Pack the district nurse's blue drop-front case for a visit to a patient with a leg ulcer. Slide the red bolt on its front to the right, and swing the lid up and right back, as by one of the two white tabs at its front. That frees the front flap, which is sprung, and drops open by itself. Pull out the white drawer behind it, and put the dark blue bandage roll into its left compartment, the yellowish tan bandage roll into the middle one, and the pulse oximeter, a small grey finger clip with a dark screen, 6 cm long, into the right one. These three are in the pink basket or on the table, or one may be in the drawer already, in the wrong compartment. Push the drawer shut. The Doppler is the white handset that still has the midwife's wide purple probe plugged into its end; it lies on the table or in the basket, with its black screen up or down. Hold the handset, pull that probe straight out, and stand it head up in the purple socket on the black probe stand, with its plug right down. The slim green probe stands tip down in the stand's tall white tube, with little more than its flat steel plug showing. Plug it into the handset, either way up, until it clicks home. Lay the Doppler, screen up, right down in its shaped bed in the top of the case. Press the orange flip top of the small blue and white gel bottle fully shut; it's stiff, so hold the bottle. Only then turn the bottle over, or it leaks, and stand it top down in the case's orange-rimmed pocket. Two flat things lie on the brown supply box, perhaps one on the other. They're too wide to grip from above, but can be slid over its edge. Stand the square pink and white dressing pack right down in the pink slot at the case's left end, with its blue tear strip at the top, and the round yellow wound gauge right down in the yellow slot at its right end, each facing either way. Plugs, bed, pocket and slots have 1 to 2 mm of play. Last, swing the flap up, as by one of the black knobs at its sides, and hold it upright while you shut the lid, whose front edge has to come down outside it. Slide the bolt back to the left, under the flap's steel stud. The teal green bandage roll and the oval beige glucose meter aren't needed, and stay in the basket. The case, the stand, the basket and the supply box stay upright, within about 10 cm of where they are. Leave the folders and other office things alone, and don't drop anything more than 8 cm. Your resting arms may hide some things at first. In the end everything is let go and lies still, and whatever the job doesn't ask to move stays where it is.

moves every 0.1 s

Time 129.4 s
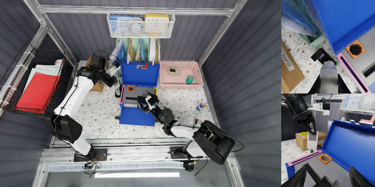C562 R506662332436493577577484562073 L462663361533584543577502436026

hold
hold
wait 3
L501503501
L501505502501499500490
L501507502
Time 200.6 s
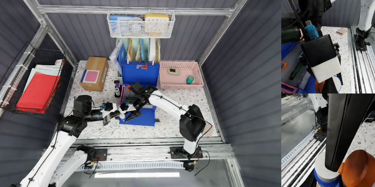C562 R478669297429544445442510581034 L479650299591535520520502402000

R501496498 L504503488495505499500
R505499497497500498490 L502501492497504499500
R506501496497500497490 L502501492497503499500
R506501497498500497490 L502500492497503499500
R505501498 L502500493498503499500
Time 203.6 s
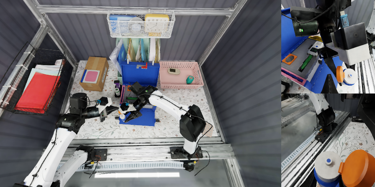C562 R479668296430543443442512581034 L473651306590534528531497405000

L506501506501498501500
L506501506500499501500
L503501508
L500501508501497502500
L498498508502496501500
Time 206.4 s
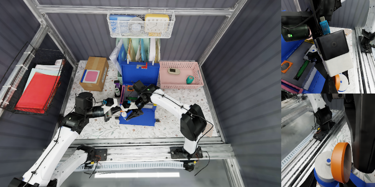C562 R481669299428543445445513583034 L479650306590535524526501403000

R503498510500503501490 L510504485496506500500
R502498508 L507504487496505500500
R501498506 L505504490496504500500
R500498504 L502504493496502500500
R500498503 L502505493496502500500
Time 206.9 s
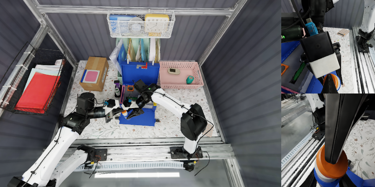C562 R481669301427543447447513584034 L482650303591535521522502402000

R500498503 L501505493496502500500
R500498503 L501505493496502500500
R500498503 L501505493496502500500
R500498503 L501505494496502500500
R500498502 L501504495497502500500
L500504497
R499498499 L500503498
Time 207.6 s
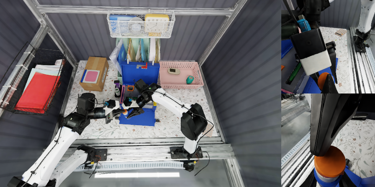C562 R482668302426543448447512584034 L482651302592535518520499402000

R499498498 L500502500
R499498498 L500502501
R499499498 L500502501
R499499498 L500502501
R499499498 L500502501
R500499499 L500502501
L500502501
hold
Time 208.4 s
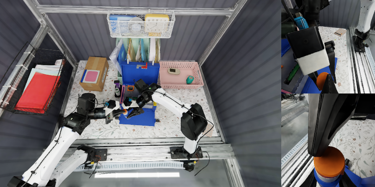C562 R482668302426543448448512584034 L482651301592535517519498402000

hold
L499499502
L499499502
L499499502
L500503503
L500506503502499499500
L500506503
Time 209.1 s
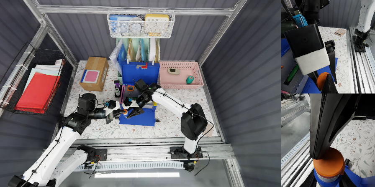C562 R482668302426543448448512584034 L482652302592535517519498402000

L499507502
L498510501499498501500
L498513500497498502500
R499499499 L498516500496498503500
L497515500495498503500
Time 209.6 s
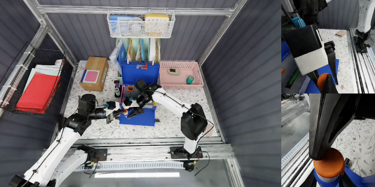C562 R482669302426543448448513584034 L483652302593531518518503402000

L497515500494498503500
R499498499 L497515500494498504500
R499498499 L497515500494498504500
R499498500 L497514499494498504500
R499498499 L497514499494498503500
R499499499 L497513499495498503500
L497513499495498503500
R499498500 L498511498496498503500
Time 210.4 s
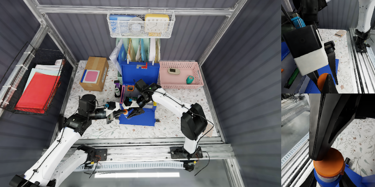C562 R482669302427544448448513584034 L483653302593531518518502402000

R499497500 L498509499496498503500
R499496500 L498508499496498502500
R499496500 L497509500496498502500
R499496500 L497508500497498502500
R499496501 L498508499497499502500
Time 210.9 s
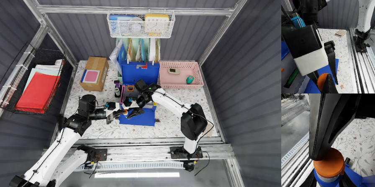C562 R482669302427544448448513584034 L483653301593531518518502402000

R499496501 L498507499497499502500
R499496501 L498507499497499502500
R499496501 L498507499497499502500
R499496501 L498507499497499502500
R499496501 L498507499497499502500
R499496501 L498507499497498502500
R499497501 L498507499497499502500
R499497500 L498507499497499502500
R499497500 L495501498497499502500
R499497500 L492493496496499502500
R499497500 L488486495496499502500
R500498500 L487479494
L486480495
R502504501502501497490 L488483496
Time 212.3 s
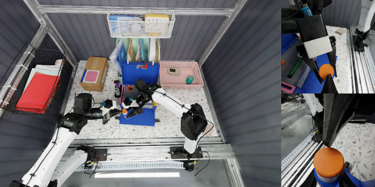C562 R481666301425539447446511584034 L478652301591538518522494403000

R502507500502501496490 L490484497503502499500
R504513501503501493490 L494476499508504497500
R505518502502502491490 L496467501512504495500
R504519503501502491490 L497463503514505494500
R504519503502502491490 L497462502514505493500
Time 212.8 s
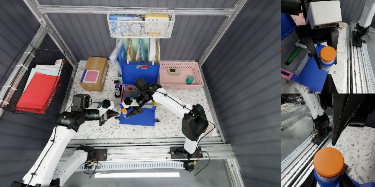C562 R481664301424537447446509584034 L473655300588544517525487404000

R504517502501502492490 L500463502515505492500
R503515501500501494490 L503465502515505492500
R503512500499501495490 L505466502515506492500
R502509500499500497490 L505465503515505492500
R501507499 L505465504515505492500
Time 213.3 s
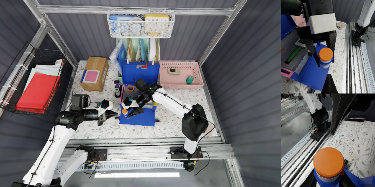C562 R482667302426543449448510585034 L472654299588544516524487404000

R500505499 L505465505515504492500
R499504500 L505469504514504492500
R499503500 L504478503511503494500
L503486502507502496500
L501492503504501498500
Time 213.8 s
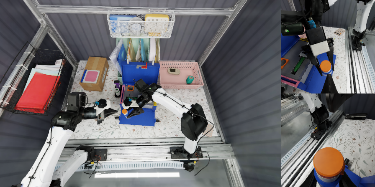C562 R482668302426544448448512585034 L473646300592536517520496402000

R500498500 L500497502
R500498500
R500498500 L500502501
L500503500
R500498500 L500503500
L500503500
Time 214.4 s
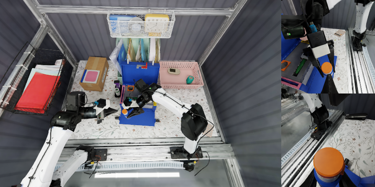C562 R482668302426544448448511584034 L473645300592534518519499402000

L500503500
R499498500 L500503500
L500503500
L500503500
R501497500506500504490 L493502497491498501540
R502496500513500508490 L487501495484496501540
R505495499519499512490 L486500495477495501540
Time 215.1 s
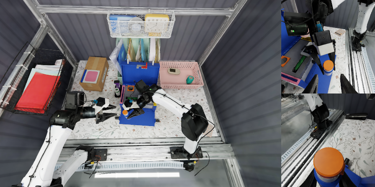C562 R483670301426544449447509584034 L471645301591537518523491403043

R505489499524499516490 L488498494475496501521
R505485501528499518490 L494499493473498500514
R504486502530500518490 L497500494472497499500
R504488504530500517490 L501502494471497499500
R503489505531501517490 L503503495470496499500
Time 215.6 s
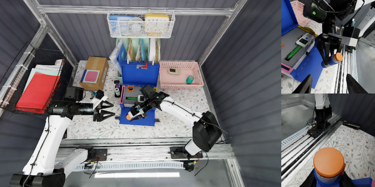C562 R486669297419541457446478581034 L469645302590542511528464411060

R503489506531501517490 L505503496470495499500
R504489507531502517490 L506503497470494500500
R503487508531502517490 L508503496470494500500
R503487508531502517490 L508504498470494501500
R503486508532502517490 L507505499470494501500
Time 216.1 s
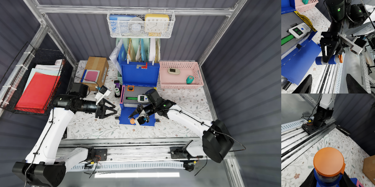C562 R489668295414537466450451571033 L471646303590544504532440427060

R504486508532502518490 L506505499470494502500
R504485508532502518490 L506505499470494502500
R504484508532503518490 L507505498470494502500
R503483507531503518490 L507505498469494502500
R504483507532503519490 L508505499469494501500
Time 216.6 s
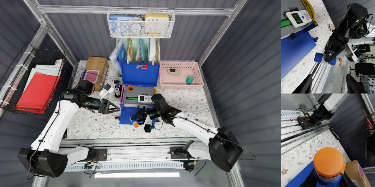C562 R492668293408529474462423550034 L474649306589545494538419456060

R504482508532503519490 L510505499469494501500
R505481508532503519490 L512506499470494501500
R505479506532503520490 L517506497470494500500
R505478505531503520490 L520506497471494500500
R503479505525503516490 L516503497478495499500
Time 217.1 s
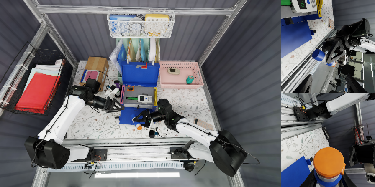C562 R495668292404519480476407527034 L479653306589544486542411486060

R503477505526502516490 L510502498485497498500
R505476504527502518490 L504501499490498498500
R506481502525502516490 L507504497489498498500
R505483502522503514490 L509506496488498499500
R502483504519503512490 L511506495487499499500
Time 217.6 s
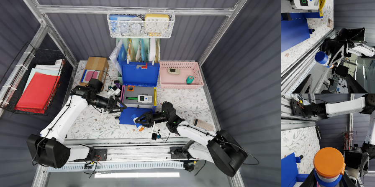C562 R497666291402510482489401506034 L482654307589543484543410496060

R502485506516503511490 L511506495488499499500
R502489506514504509490 L510506495488498499500
R502492506512504508490 L510506495488498499500
R502492505512504508490 L509506495488498498500
R501491506510504507490 L507503496491499498500
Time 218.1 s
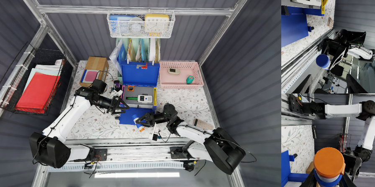C562 R497665291402505481495400497034 L485655306589542482543410505060

R501490506508504506490 L504502496493500498500
R501490507507505505490 L503501496495500499500
R501491507505505504490 L503501496495500499500
R500493507504505503490 L502501496495500499500
R500494505503504502490 L502502495495501499500
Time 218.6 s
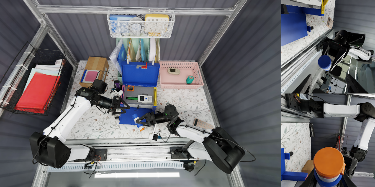C562 R497663292402502483499400491034 L485655306590540482542410508060

R500496504502503501490 L501502495496501499500
R500498502 L501502496497501499500
L500501497
hold
hold
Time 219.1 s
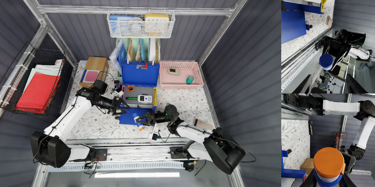C562 R497663293401501485500401490034 L486656306590539481541409510060

hold
hold
hold
hold
L509506501
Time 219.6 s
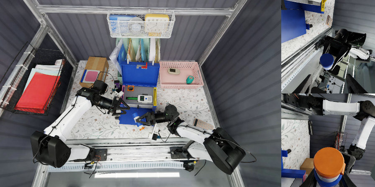C562 R497662293401501485500401489034 L486656305590539480541410511060

L517510501501499500500
L516510502
L515506504502497500500
L513502506504496500500
L513502504504496500500
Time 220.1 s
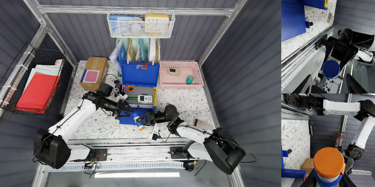C562 R497663292401502485500401490034 L492661303590538477542410514060

L510500504505496500500
L508498506505496500500
L507497507506496500500
L508498505505497501500
L508499504505497501500
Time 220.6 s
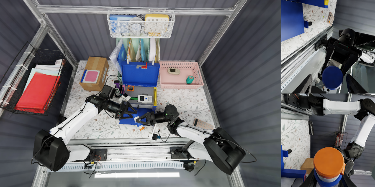C562 R497663292401502485500401490034 L495663302590538477541410514060

L507499504505496501500
L506498504505496500500
L503496506506496500500
L502494508506496500500
L501494508506497500500
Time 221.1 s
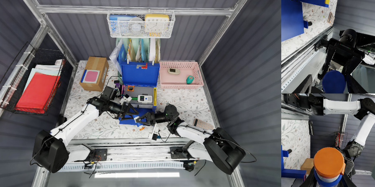C562 R497663292401502485500401490034 L497664301590538478541410514060

L500494507505497500500
L500494506505497500500
L500494506505497500500
L500495505505498500500
L500497504503499500500
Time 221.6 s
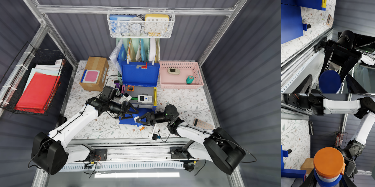C562 R497663292401502485500401490034 L497663302590538481541409512060

L500500502
hold
hold
hold
hold
L500500501500500500460
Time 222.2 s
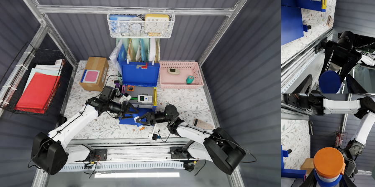C562 R497663292401502485500401490034 L497663302590539481541410511051

L500500501500500500460
L500500501500500500460
L500501501500499501468
L500501501500499501468
L500501501500500501468
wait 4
R500499500500500501524
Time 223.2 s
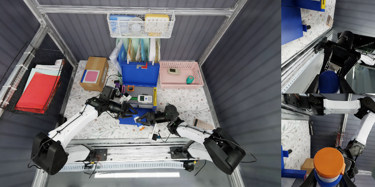C562 R497663292401502485500401490034 L497662302590539481541409511034

R500499500500500500524
R500500500500500500522
R500502500 L500498499
R500503500 L501495498
R500503500 L501494498500501497490
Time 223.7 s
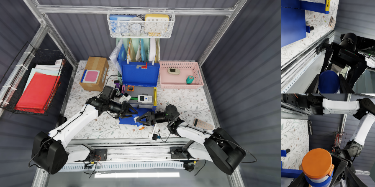C562 R497662292401501485501401489056 L497664303589541482544411512034

R500503500 L501495498500501497490
R500503500 L501495498
R500503499 L501495498
R512502500 L501496498
R523502502 L501496499
R534501503 L500499499
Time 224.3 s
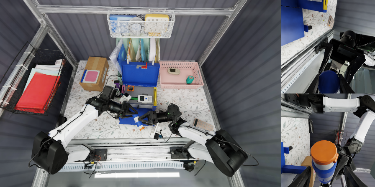C562 R502662294401501488500401490056 L497663302590539481542410511034

R536502501 L498501499
R524503497499496500500 L489498498506499505490
R512504493499495500500 L480494496512498511490
R503504492499495499500 L473489497518496516490
R501504494499496499500 L471485501522495519490
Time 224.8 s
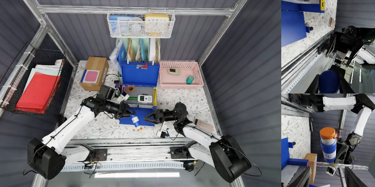C562 R509662296401501488500400490056 L494658301588546487546411501034

R501503495 L473488508522494521490
R500501496 L476494515520492523490
R500501498 L481498522519490524490
L484498527519489524490
L489495531520488524490
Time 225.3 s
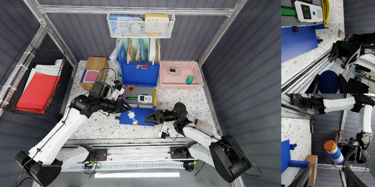C562 R509663295401501485500400491056 L489651307577563508563424484034

L491494537520487523490
L494496543520485523490
L495498547520484523490
L496498550520483523490
L496494552521482522490
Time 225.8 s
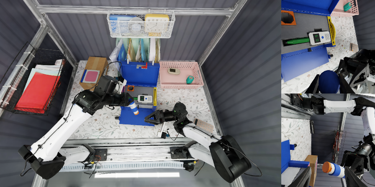C562 R509663294401501485500400490056 L491646319560573532580445476034

L494493555522481521490
L493492556523481521490
L491493558524481521490
L491493560525481521490
L487497560525482521490
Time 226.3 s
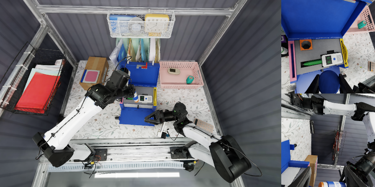C562 R509663294401501485500400490056 L493646336537574556593469479034

L484501561524482521490
L484499548520485516490
L483501545519486515490
L483501541518487514490
L482505540517487514490
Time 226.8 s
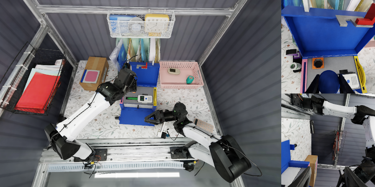C562 R509663295401501485500400491056 L491648350520567572598486486034

L483511534514489513490
L484516525510490511490
L485514519509491508490
L487512515508492507490
L488511513507493506490
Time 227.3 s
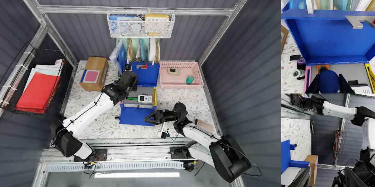C562 R509663295401501485500400491056 L489654355513563576599494489034

L488509512506493506490
L488509512506493505490
L488510511506493505490
L488512511505493506490
L488508510505493506490
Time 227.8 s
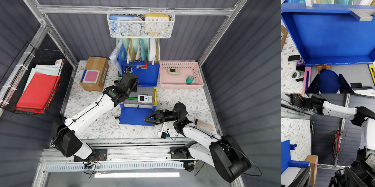C562 R509663295401501485500400491056 L489657356512562577599494489034

L488504510505493505490
L488503509504493505490
L488504508504494505490
L487504508504494505490
L487504508504494505490
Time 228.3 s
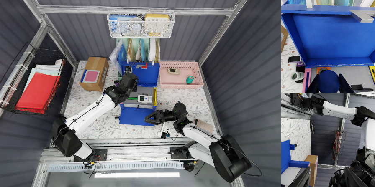C562 R509663295401501485500400491056 L489657356511561578599495490034

L488503507503494505490
L491501506503495504490
L495500503502496503490
L497500501
hold
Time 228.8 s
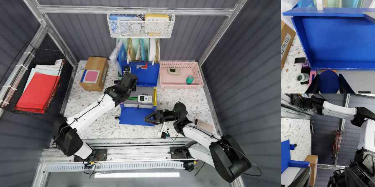C562 R509663295401501485500400490056 L486658358504559581600499495034

hold
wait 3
L502503501
L504505503499501500490
L505506504
L505503504
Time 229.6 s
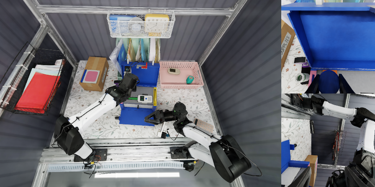C562 R509663295401501485500400490056 L486660359503560580600501495034

L505498503
L504496501
L504494501
L503494501
L503494501
L503494501
L503494501
L503495501
L502495501
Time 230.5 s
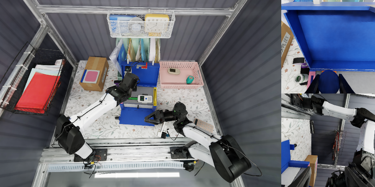C562 R509663295401501485500400490056 L487660359504560580600500495034

L501497501
hold
hold
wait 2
L501502500
L501504501
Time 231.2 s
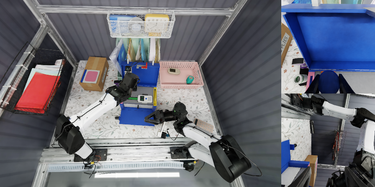C562 R509663295401501485500400490056 L487660359505559580600500494034

L501507501501500500490
L500512501
L500518500
L499525499
L498528499
